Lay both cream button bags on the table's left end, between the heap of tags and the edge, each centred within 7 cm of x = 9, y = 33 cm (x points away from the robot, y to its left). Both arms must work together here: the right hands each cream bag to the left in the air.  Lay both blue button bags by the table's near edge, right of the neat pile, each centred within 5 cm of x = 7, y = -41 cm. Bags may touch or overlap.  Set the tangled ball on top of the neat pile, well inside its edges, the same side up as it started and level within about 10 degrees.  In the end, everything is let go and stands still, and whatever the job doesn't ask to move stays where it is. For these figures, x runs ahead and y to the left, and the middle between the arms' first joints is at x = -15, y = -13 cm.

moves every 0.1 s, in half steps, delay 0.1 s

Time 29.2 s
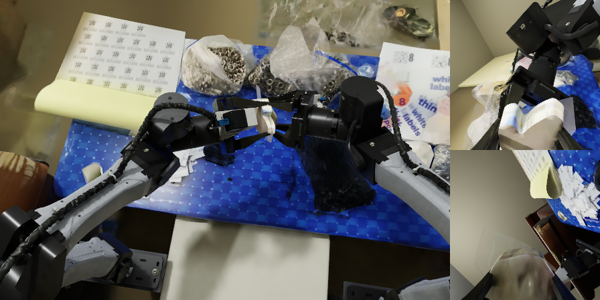C569 R515669334408525529504581442054 L519657328597508524520535409052

L500502500498500500460
hold
hold
R500500500500498500518
R500500500500498500518
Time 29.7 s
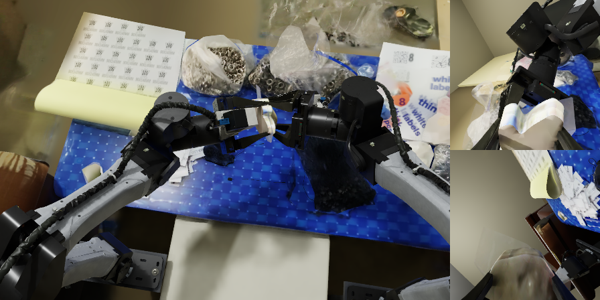C569 R515669334408525529504581441055 L519657328597508524520535408052

R498500498500498500516
R498500498
hold
hold
hold
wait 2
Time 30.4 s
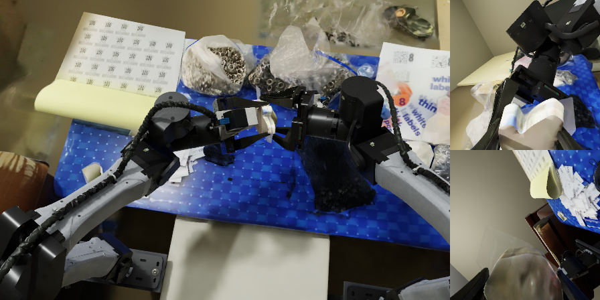C569 R515669334408525529504581442071 L519658328597508524520534408052

hold
R509504493507496493500 L487504491500502502490
R520508485515494488500 L476508483498506504490
R546508476530488478500 L447518474497506508490
R567502470545486471500 L420528471497502512490
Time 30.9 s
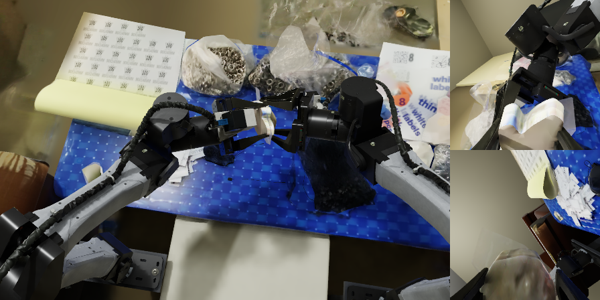C569 R517671333408529527510583445071 L517657327597509523519534408052

R573522471558478461505 L387560477497492527490
R565552472563470452505 L369590483496484537490
R544588479558462445507 L352616489494474555490
R530602484555456439505 L344634490490470568490
R509596493553452439506 L344632488485472578490
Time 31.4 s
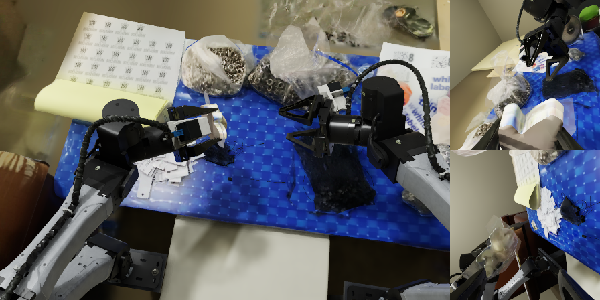C569 R528676330412540526535591477078 L493664328589522539528541413052

R502588500551450440500 L346624488482474585490
R488578501552446444500 L351604487476480587490
R472572499550442444500 L355588487472484588490
R463566494548440446500 L359586484460490585490
R463562494548438448500 L363584480451494582490
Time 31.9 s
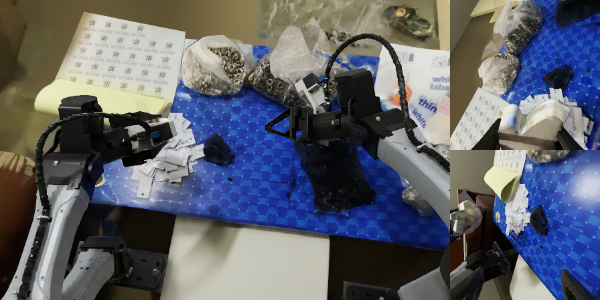C569 R524689333423562514564573525083 L460681333554566553525547415052

R463556494546436450500 L362578478442500575490
R465552496546436450500 L362574478438504570490
R463550496545434452500 L363578484434508558490
R463552494545434452500 L366584490431510548490
R461554497543432455500 L377604498439510533490
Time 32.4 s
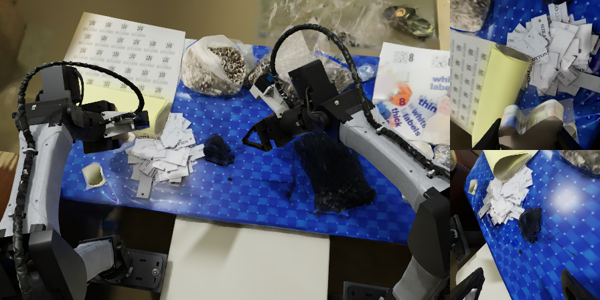C569 R512695334436577507559542569083 L433695338519595527514524404052

R461554497541432455500 L388616505448508522490
R455556497541432455500 L417614500467506510490
R449558498539432457500 L441602499482504502490
R444562505536436462500 L475576489492504499490
R443570513530444466500 L497564474489504495490
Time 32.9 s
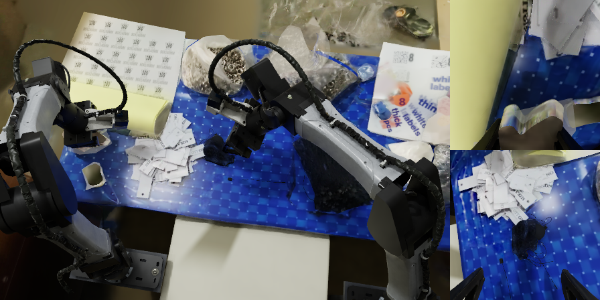C569 R500700336449586507531511594083 L417714342510599509513508401052

R464574522517466476500 L510552465485504494490
R485576528506484485500 L512542464483504494490
R507564523499496488500 L512532462483502494490
R515550520497502490500 L511526460483502492490
R516532516497504492500 L513522460483502492490
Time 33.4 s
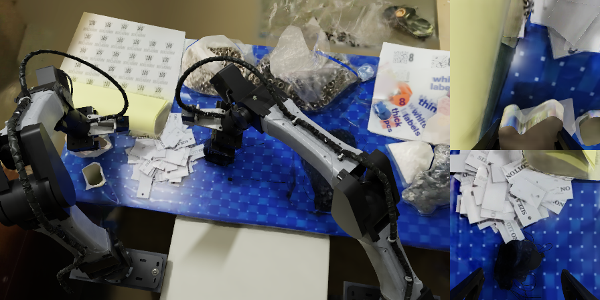C569 R491711341455589506512499599083 L416721342509599510513509401052

R515522508497504494500 L513520460483502492490
R512518503497502494500 L513518460483502492490
R510520501497502494500 L513518460481502492490
R510520501497502494500 L513516460481502492490
R510520501497502494500 L513516460481502492490
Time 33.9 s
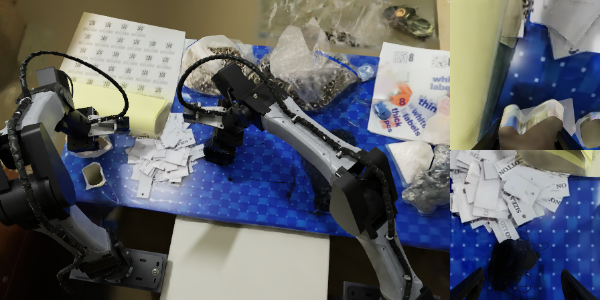C569 R491711342455589507513499599083 L416722342509599509513508401052

R510520501497502494500 L512514462483502494490
R510518499497502494500 L512512464485502494490
R508512499 L510512467485502494490
R506506497 L509510473487500495490
R504502496 L507508477489500495490
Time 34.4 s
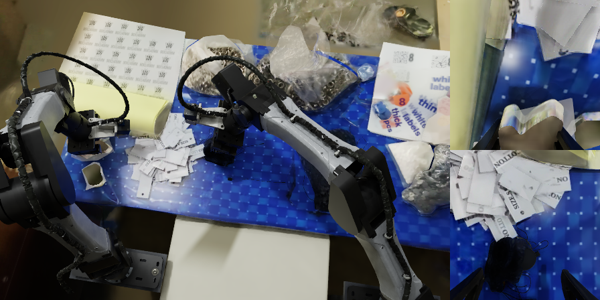C569 R492714342457590507514499599083 L416722340511599506510505401052

R502502496 L508506481491498495490
L508506483492498497490
L506506483494498497490
L506506485494498497490
L507506487494498497490
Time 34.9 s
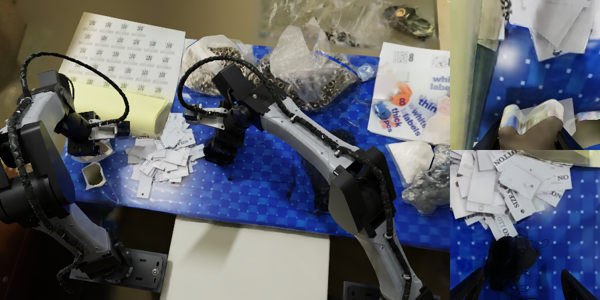C569 R493714342458590507514499599083 L417722339511599505510503401052

L505506487494498497490
R495512505500500502500 L507500487496498496490
R489522509502500504500 L507494487496498496490
R487542510502500504505 L505494489496498496490
R485560510502500504505 L505494489496498496490
R489558505 L505492489496498496515
R490548503502500502500 L505490491496498498515
R490530503502500502500 L505492493496498498514
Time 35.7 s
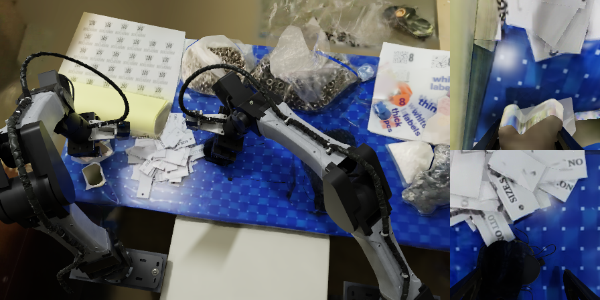C569 R493723342459591506514500599087 L417723337512599502511500401058

R491516505 L499488510
R493510507 L495488525510500503500
R495508505 L491486529515500504500
R496506500 L492486531515500504500
R496506500 L491488529515500504500
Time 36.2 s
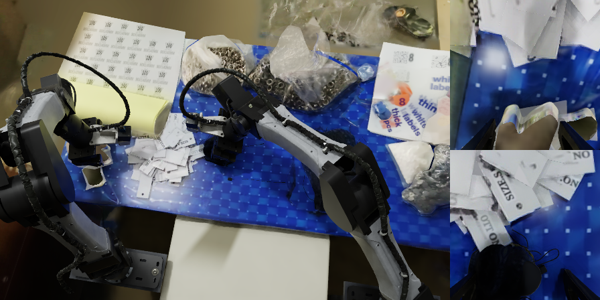C569 R492725343458590507514499599087 L418723334514599496511495401065

R496508500 L493488527513500505500
R496508500 L495488523510500503500
R498506500 L496486517508500503500
R500508500 L498488514506500501500
R502508500 L499492508
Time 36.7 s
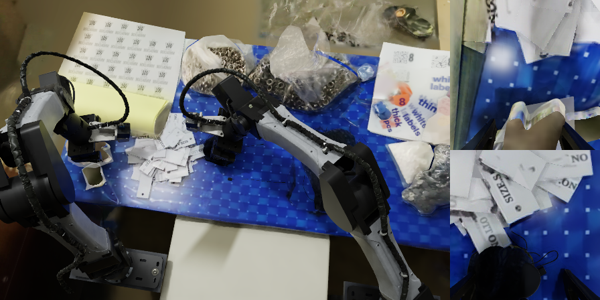C569 R492725343457590507514499599087 L417722337512599501511500401065

R502506498
R504506498
R504506498 L502502498
R504506498
R504506498
R504506496
R504506496
R504506498
R504506496
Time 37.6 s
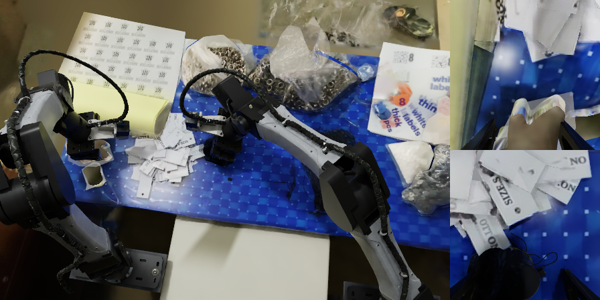C569 R491725343456590507514499599087 L417721338512599502511501401065

R504506496
R504506496
R504506498
R504506498
R504506498
R504506498
R504506498
R504506496498500496460
R504506496498500496460
R506506497498500496460
R506506497498500496460
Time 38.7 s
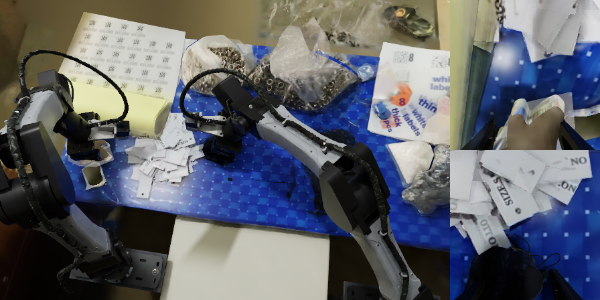C569 R491725343456589507514499599063 L417721337512599502511501401065

R504506498498500496460
R506506497498500496460
R509500493495500495490 L503492492496500498500
R513494488493500493490 L506482483494500497500
R513470490493500493490 L510460479491496495500
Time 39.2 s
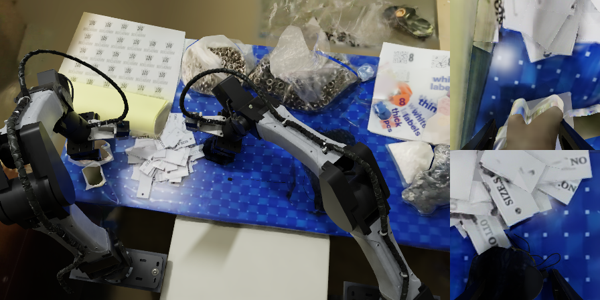C569 R491725343456590507514499599063 L417721337513599501511500401065

R513450490493500493490 L513438476491494495500
R514416502500508500490 L522406485495480491507
R512386513507514507490 L533382492500466486507
R554384514509534509490 L542380497504456483513
R592370515512552513490 L548390496506452481510
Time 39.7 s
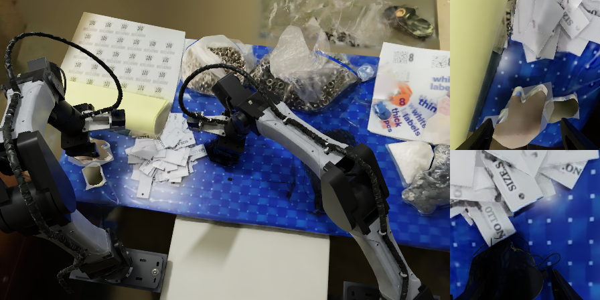C569 R496723341464593504519503598063 L420705337518598502523498403076

R634378508514572512490 L540420497506466485509
R645392513516584512490 L528442501507478491500
R642416507518588512490 L516466500505488495500
R635432502518586512490 L510480501504494498500
R635438498520584512490 L506486501
